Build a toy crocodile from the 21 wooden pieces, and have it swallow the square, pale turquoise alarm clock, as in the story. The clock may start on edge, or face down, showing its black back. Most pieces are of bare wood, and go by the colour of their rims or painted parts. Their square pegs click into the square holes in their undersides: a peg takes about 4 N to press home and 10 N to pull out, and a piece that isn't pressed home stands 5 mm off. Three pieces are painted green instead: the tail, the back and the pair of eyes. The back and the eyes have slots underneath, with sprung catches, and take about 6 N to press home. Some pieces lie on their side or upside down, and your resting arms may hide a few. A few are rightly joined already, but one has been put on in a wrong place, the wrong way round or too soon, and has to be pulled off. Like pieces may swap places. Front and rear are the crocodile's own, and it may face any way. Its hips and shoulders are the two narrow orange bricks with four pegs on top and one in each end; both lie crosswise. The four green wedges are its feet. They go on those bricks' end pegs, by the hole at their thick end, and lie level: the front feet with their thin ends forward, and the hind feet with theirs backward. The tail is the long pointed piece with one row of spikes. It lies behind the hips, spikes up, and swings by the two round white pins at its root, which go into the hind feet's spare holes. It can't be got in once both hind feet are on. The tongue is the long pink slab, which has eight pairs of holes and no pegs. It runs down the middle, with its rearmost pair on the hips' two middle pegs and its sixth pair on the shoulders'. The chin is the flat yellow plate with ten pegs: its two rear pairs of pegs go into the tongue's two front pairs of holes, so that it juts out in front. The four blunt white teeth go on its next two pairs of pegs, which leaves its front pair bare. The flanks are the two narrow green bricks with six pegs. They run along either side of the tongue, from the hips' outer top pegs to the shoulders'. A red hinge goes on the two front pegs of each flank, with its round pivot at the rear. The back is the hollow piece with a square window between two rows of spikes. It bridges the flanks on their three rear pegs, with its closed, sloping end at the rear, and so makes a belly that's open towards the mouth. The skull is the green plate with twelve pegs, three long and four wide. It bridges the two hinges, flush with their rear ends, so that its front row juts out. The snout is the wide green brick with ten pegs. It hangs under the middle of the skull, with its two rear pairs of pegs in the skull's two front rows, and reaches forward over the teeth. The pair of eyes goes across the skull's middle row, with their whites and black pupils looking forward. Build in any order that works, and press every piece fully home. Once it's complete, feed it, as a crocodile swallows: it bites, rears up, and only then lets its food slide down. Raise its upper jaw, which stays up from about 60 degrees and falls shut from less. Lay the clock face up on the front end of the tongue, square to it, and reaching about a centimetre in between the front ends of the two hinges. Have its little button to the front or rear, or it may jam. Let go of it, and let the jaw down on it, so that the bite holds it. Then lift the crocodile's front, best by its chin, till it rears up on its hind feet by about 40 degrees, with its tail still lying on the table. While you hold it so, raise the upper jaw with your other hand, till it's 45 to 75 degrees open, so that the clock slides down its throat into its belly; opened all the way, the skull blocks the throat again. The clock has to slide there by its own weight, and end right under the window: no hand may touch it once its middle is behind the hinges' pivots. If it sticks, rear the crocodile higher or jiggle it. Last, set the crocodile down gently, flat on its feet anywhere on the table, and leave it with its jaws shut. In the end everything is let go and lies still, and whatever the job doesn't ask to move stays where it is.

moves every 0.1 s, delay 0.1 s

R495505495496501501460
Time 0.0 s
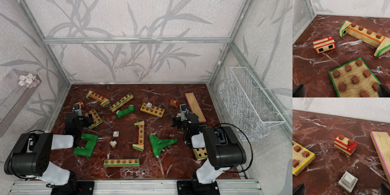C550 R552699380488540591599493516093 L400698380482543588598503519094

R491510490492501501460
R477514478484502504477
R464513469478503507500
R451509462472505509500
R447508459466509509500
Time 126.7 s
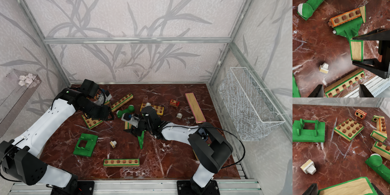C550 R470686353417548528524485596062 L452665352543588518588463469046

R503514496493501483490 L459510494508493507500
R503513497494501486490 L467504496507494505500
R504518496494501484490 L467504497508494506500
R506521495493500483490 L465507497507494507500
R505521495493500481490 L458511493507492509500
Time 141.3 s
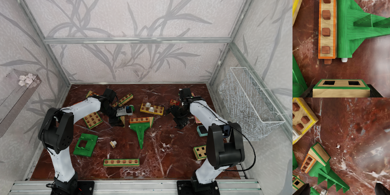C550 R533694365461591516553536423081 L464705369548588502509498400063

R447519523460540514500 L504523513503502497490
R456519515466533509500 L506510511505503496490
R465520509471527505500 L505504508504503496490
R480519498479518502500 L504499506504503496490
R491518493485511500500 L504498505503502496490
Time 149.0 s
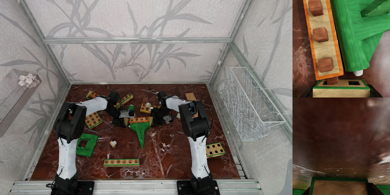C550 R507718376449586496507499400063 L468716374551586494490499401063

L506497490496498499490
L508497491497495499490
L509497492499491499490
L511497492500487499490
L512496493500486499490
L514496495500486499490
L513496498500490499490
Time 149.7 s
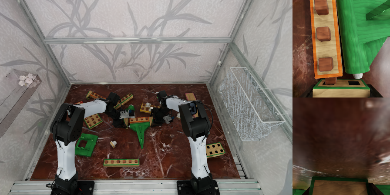C550 R507718376449586496506499400063 L468716373551586500499501400063

L511497499501493500490
L508498498500495500490
L505499498500496501490
L505499498
L505499497
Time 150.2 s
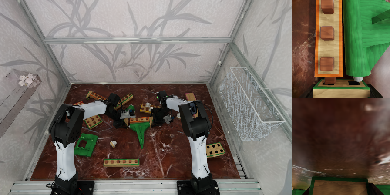C550 R507718376449586496506499400063 L468716373551586504508500400063

L505499498
L505499497
L505499498
L505499497
L505499497
L505499497
L505499497
L505499497
L505499497
L505499498
L505499497
L501498499501504502490
L497497501500509502490
L497498501500514502490
L497498503501516501490
L500498501501512499490
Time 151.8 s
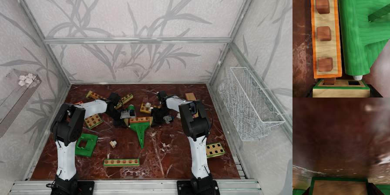C550 R507718376449586496506499400063 L468716373549587501502500400063

L503498502501508498490
L504498501501504499490
L504497502
L504497500500502498490
L504497499499502498490
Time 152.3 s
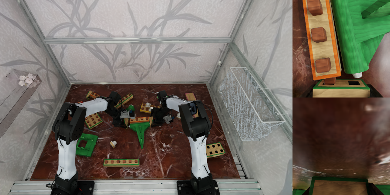C550 R507718376449586496506499400063 L468716373549587497492501400063

L504497497498502498490
L504497496497503498490
L504497494496503498490
L504497493496503498490
L504497493496502498490
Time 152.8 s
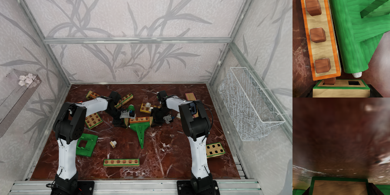C550 R507718376449586496506499400063 L468716373549587496491500400063

L504497493496502497490
L504497493496501497490
L505497493496501497490
L506497493497498497490
L507497496499494498490
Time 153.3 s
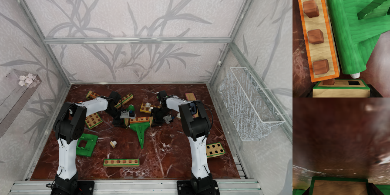C550 R507718376449586496506499400063 L468716373550587494489500401063

L508496497500491498490
L510496497500487498490
L511496499500486499490
L512496500501486499490
L510496501501489499490
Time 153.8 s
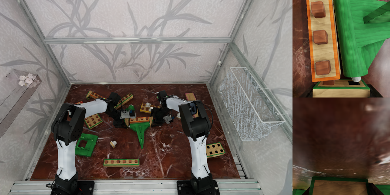C550 R507718376449586496506499400063 L469716373551586500499500400063

L508496502502491500490
L504497501502494501490
L501499500501494502490
L501499500501495502490
L501499500501496502490
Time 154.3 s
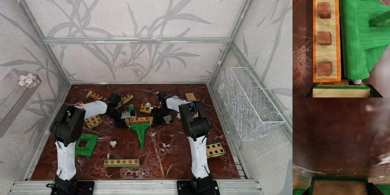C550 R507718376449586496506499400063 L470716373551586502505500400063

L502499500501496502490
L501499500501496502490
L501499500501496502490
L502499500501496502490
L501499499501496502490
L501499500501496502490
L501499500501496502490
L501499500501496502490
L501499500501496502490
L501499500501496502490
L501499500501496502490
R492496498501498503490 L508495500502499498490
R485492497501496507490 L515492501502502494490
R466483493502492514490 L538478502506506485490
R447474489503487522490 L562463503510510476490
R448474490503488522490 L561464503510510476490
R449474490503488522490 L560464503510510477490
R450474490503488521490 L560464503510510477490
R450474490503488522490 L560464503510510477490
R471485495501494513490 L532480502506505487490
R493496499500499504490 L505495501501501497490
R497498500500500501490 L500498500500500499490
R501500500500500500490 L497501500500499501490
L497501500
L498500501
L498500501
L498500501
L498500501
L498500501
L498500501
L498500501
L498500501
L498500500
L498500500
L498500500
L498501500
R492496498500498503490 L506496500501501497490
R485492497501496507490 L515491500502503494490
R462481492502491516490 L543474501507508483490
R439469487503485526490 L572456502512512472490
R440469487503486525490 L570457502512512472490
R442470488503486525490 L568457502511512473490
R442470488503487525490 L568457503511512473490
R442470488503487525490 L568457503511512473490
R468483493501493514490 L536476502506507485490
R494496499500499503490 L504496501501501498490
R498498500500500501490 L500498500500500499490
R501501500500501499490 L497501500499500501490
R501500500 L497501500
L498500500
L498500501
L498500501
L498500501
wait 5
R492496498500498503490 L507496501501501497490
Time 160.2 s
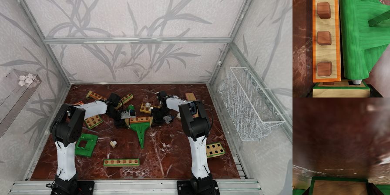C550 R507718376449586497506500400063 L470716373551586503505500400063

R485492497501496507490 L515491500503503494490
R457478490502490518490 L548470501508509481490
R430464484503483530490 L581449502514515468490
R432464484503484529490 L579450501513515469490
R434464485503484529490 L577451502513514469490
R434465485503484528490 L576451502513514469490
R434465485503484528490 L577451502513514469490
R464480492501492516490 L540473501507507484490
R494496499500499503490 L504495501501501498490
R498498500500500501490 L500498500500500499490
R501501500500501499490 L497501500499499501490
R501500500 L498500501
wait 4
L499500500
hold
hold
R501500499 L500500498
R501500498 L500500497
R501500496 L499500496
R501500495 L499500495
R501500493 L499501493
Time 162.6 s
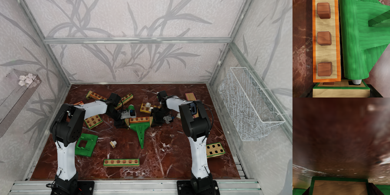C550 R507718376449586497506501400063 L470716373552586502505500400063

R501500492 L499501491
R501500492 L499501491
R501500493 L499501492
R501500493 L499501492
R501500493 L499501491
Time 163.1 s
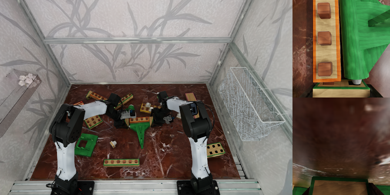C550 R507718376448585499506502400063 L470716373552585504505501400063

R501500493 L499501492
R501500493 L499501492
R501500493 L499500494
R500500493 L499501494
R500500494 L500500495
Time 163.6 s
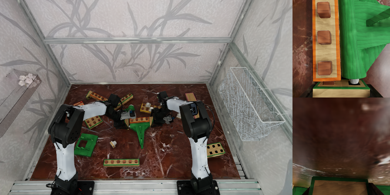C550 R507718376448585499506502400063 L470716372552585504506501400063

R500500495 L500501496
R501500496 L500500497
R501500497 L500500498
hold
hold
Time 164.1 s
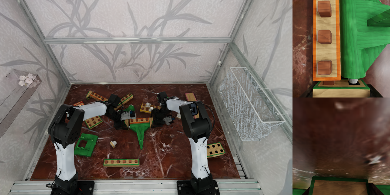C550 R507718374449586497505500400063 L469716371551586503506500400063

hold
R492496499501498504490 L508496500501502497490
R485492497501496507490 L515492501502502494490
R467483494502492514490 L539478502506507485490
R449473492503488522490 L563463505511511476490
R450474493503489522490 L560464506511511476490
R452474494503489521490 L557465506511511477490
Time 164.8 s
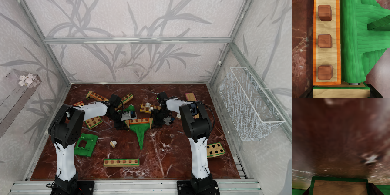C550 R507718373449586496506499400063 L470716370551586503507499400063

R452474494503489521490 L556465506511512477490
R452474494503490521490 L556465506511512477490
R473485498502495512490 L529481505507507487490
R495496502501500503490 L502497503502503497490
R499499503501501501490 L497499502501502499490
R503501504501501499490 L494502503501501500490
R502500504 L495501503
R502500504 L495501503
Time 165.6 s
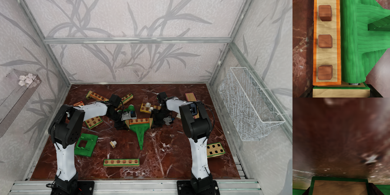C550 R507718373449586496506499400063 L470716370551586503507499400063

R501500504 L495501503
R501500503 L495501503
R501500503 L495501503
R501500503 L496501502
R501500503 L497501501
R501500503 L497501501
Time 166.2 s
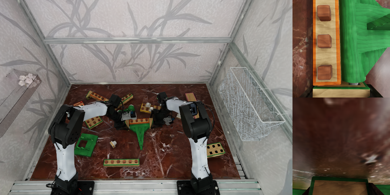C550 R507718373449586496506499400063 L470716370551586503505500400063

R501500503 L497501501
R501500503 L498501502
R501500504 L498501502
R501500504 L498501502
R501500503 L498501502
R501500503 L498501502
R500500503 L498501502
R500500503 L499501502
R500500503 L499501502
R500500503 L499501502
R500500503 L499501502
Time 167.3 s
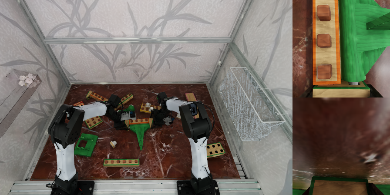C550 R507718373449586496506499400063 L470716370552586502505499400063

R500500502
R500500502 L501501502
R499500502 L501501502
R499500502 L501501502
R500500502 L501501502
hold
R492496499501498503490 L508496501502501498490
R484492497501496507490 L515492501502502495490
R462480493502491517490 L544474504508506483490
R440468489503486526490 L573456507513511473490
R442469489503487525490 L571457506513511473490
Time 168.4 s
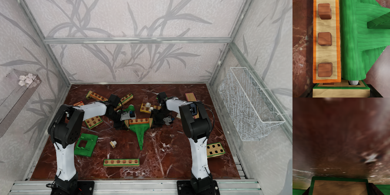C550 R507718373449586496506499400063 L470716370552586502507499400063

R445469489503487525490 L568458506514513474490
R445469489503487525490 L567458505514514473490
R445469489503487525490 L567458505514515473490
R471483495502493514490 L536477503509509486490
R496496501501499503490 L504496501503504498490
R500498501500500501490 L500499501502504500490
R504501502500501499490 L496502500502503501490
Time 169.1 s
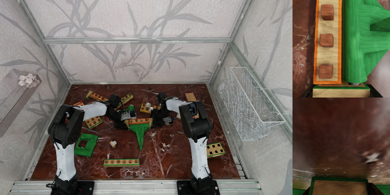C550 R507718373449586496506499400063 L470716370551586503509498400063

R503500502 L497501501502503501490
L499501501502503500490
L500501500502503500490
L501501500502503500490
hold
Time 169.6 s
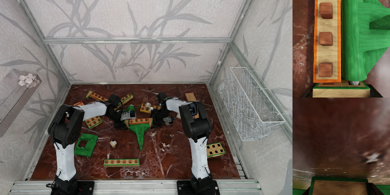C550 R507718373449586496506499400063 L469716370551586503508498400063

R493496499501498503490 L508496500502503497490
R485492497501496507490 L515491501503504494490
R458477490502490518490 L548471502510512481490
R433463485504484530490 L581450505517520468490
R435464486504484529490 L579451504516520469490
R438464487503485528490 L575452504515519469490
R439464487503485528490 L573452504515519469490
R439464487503485528490 L573452504515519469490
R469480494502492515490 L538474503509511484490
R498496501501500503490 L502496501502503498490
R502499501500501501490 L498499501501502499490
R505501502500501499490 L495502501501501501490
R504500501 L497501501
L498501500
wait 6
R501500501500501500520
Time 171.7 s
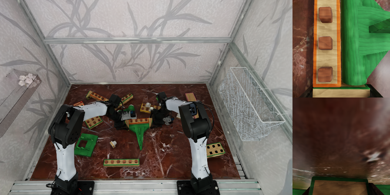C550 R506718373449586496506499400063 L470716370551586503507499400063

R501500501500501500520
R501500501500501500518
R498499497
R494498495
R494498494498498502500
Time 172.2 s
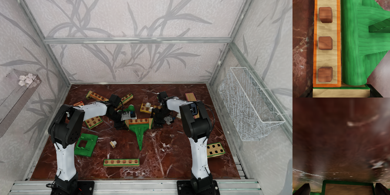C550 R509719375451587499504501400081 L470716370551586503506500400063

R496495494498499502500
R499492493497499502500
R503484494
R506476495
R512465493503498500500
R520455491508497500500
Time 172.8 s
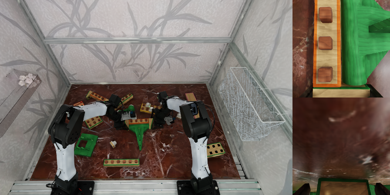C550 R509717374451587496505498400081 L470716370551586503505500400063

R519456491510497500500
R524461483512496498500 L500500499
R528471477513495496500 L501500498499498500490
R533476471514494494500 L502500497499497500490
R525479482513495495500 L502500497500497500490
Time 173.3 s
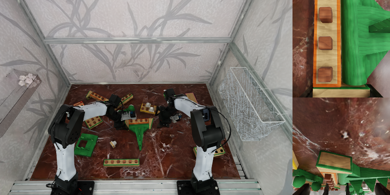C550 R517704368451587504507508401081 L470716370551586503505500400063

R524477485515494494500 L506499494499494500490
R525478482515493493500 L509499491499492500490
R530478475515493491500 L510498490499490500490
R533474474517493490500 L516498486499489500490
R534474474517493488500 L520497482498488500490
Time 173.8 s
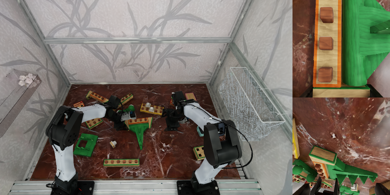C550 R526696360456589515514524404081 L470716370550586509514502401063

R531479475515493488500 L523497482498489499490
R532481474514492486500 L527496482498488498490
R533482473513492484500 L530496482499488497490
R530485475511493485500 L530496484499489496490
R500500500500500500500 L500500500500500500490
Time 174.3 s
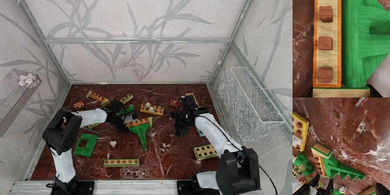C550 R537686351466590529526538411081 L472716366547587514526502403063

R500500500500500500500 L500500500500500500490
R498502502 L498500503
R501493500504500500500
R500490500505500501500
R500493500504500501500
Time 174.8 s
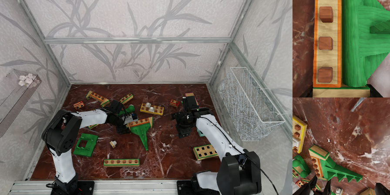C550 R538687350469591528527537411081 L472716365547587514527501404063

R506491494504500499500 L502500500
R511489488504499497500 L504499499500499500490
R521484479506498493500 L506499497500497500490
R528483472507496490500 L509498495500495500490
R530485470507495489500 L509498495500494500490
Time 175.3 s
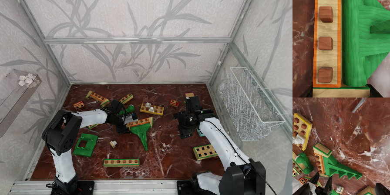C550 R539682348469589532527541413081 L472716365547587514526501403063

R532485469508494486500 L512497493500491500490
R532486469508493483500 L516496490500490499490
R528490473506493484500 L517496490500490498490
R529489473506493482500 L519495490500490498490
R531487472506493480500 L521494489501490497490
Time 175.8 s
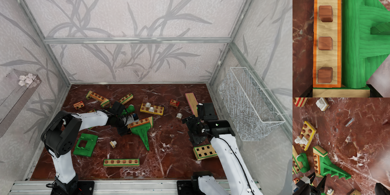C550 R551673337480588544538548421081 L473716363544588517534501406063

R526489478505494482500 L520494490501492497490
R528484477505494480500 L522493490501491496490
R530480477505494478500 L524493490501490496490
R526483483504495482500 L523493490501492496490
R527482480503495480500 L524493489501492496490
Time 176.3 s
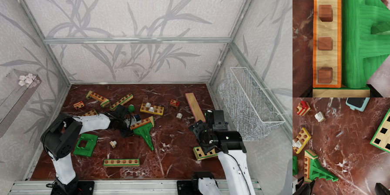C550 R560667328495587549552544427081 L476716360540589522543502410063

R500500500500500500500 L500500500500500500490
R500500500500500500500 L500500500
R498502503 L495500503
L497500502
L498500502
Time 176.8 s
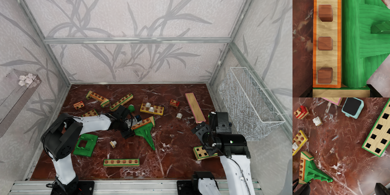C550 R562665325499587549556541428081 L477716360540589522544502410063

L498500501
R504497496501499498500 L500499501
R509494491501499496500 L501499500501499500490
R519487483501497490500 L504498498501496500490
R526479477501495484500 L508496496501494500490
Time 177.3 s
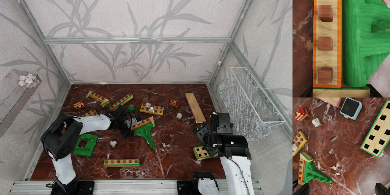C550 R564665324501587549555540427081 L477716360541589521544502410063

R521480481501494485500 L507496496501494500490
R521479480500492482500 L511495494501492500490
R524480478497491479500 L515494492501490498490
R530475477497492475500 L519492490501488498490
R531472476496490473500 L521491489501488497490
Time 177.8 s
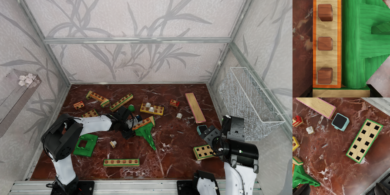C550 R573658317515585550564531429081 L478716359537590524549502413063

R531473474493490474500 L523491489501488496490
R531474473491490475500 L524490490502489495490
R523479478491489480500 L522491492501491495490
R509488490493487488500 L523491491501491494490
R499495500495486494500 L525492491501490494490
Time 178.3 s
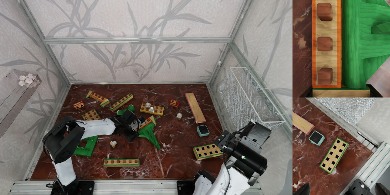C550 R586648306540581543568506427081 L481716355532590529559505420063

R496498504497488498500 L528492490501489493490
R498497503499493499500 L530492490501489493490
R499496503500495499500 L532492490501489492490
R499496503501497499500 L535492490501489492490
R499497503 L536493490501489491490
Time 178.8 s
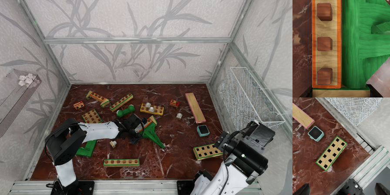C550 R585648306537582544575501434081 L485716352526590534569508428063

R500498502 L537493491501489490490
R500498501 L537493491500490490490
L538493491500490489490
L540494490500490489490
L541494490500489489490
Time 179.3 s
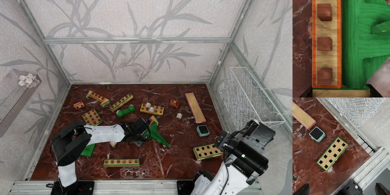C550 R585647306537581545576501435081 L490715349521590539577510437063

L542494490500489488490
L542494490500490488490
L541494489500490488490
L541494489500490487490
L544495489500490486490
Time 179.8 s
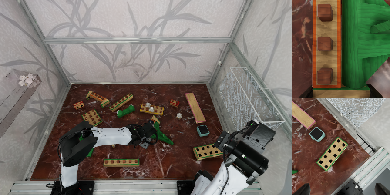C550 R585647306537581545576501435081 L496715347514589544584512448063

L546495488500490486490
L548495488499490485490
L550495488499490484490
L550496488499489483490
L550496488500489483490
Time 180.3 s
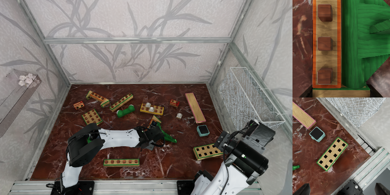C550 R585647306537581545576501435081 L501715345507588547590515458063

L551496487500489482490
L551496487500489482490
L552498487499489482490
L552499488499489482490
L500500500500500500490
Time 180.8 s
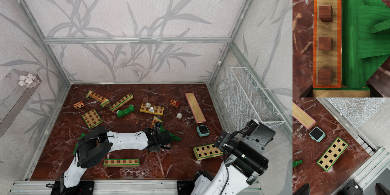C550 R585647306537581545576502435081 L507715343501587550594516469063

L500500500500500500490
L498501499
L501501498
L501500498
L502500497
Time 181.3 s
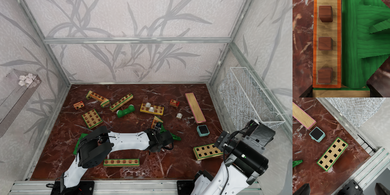C550 R585647306537581545576502435081 L507715343500586551594517470063

L503498497
L505495496499499497490
L508492495499498497490
L512489495499497496490
L515486494499496494490
L521486495500495492490
L526486493501494489490
L532486493501494487490
